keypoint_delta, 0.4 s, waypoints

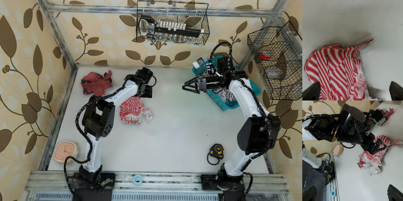R 171 673 526, -94 32 10, 29 65 70, 93. L -55 863 617, -5 89 45, 100 5 0, 93. Camera 961, 1 84 55, 100 -1 0

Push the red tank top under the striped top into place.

R499502499500500499499501498 L499505505503501500494501498
